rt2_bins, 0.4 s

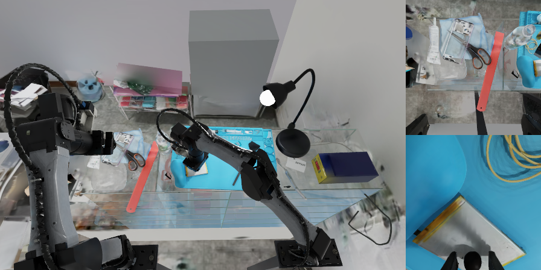R 331 63 21, -1 -1 -100, 82 -58 0, 32. L 278 353 301, 44 -1 -90, -1 -100 1, 93. Camera -80 43 888, 55 -1 -84, -3 -100 -1

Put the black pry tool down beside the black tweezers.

0 127 129 128 129 129 128 237 128 128 128 128 128 128 0
